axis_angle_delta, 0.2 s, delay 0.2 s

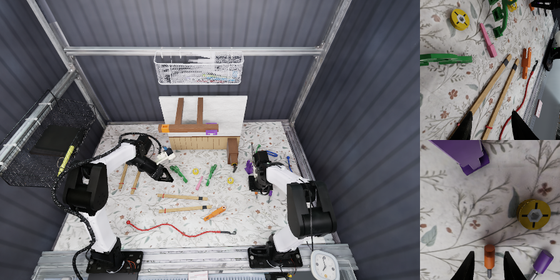R 284 -283 28, 19 -1 -98, -5 -100 0, 30. L 305 122 99, -18 -69 -70, -60 -49 63, 40. Camera -131 -53 891, 64 -2 -77, -2 -100 0

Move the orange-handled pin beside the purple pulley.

right position: -0.8 0.0 -1.2; rotation: 0.01 0.95 0.30 1.8
left position: 0.0 0.0 0.0; rotation: 0.11 -0.99 -0.12 0.1; gripper: 4.1
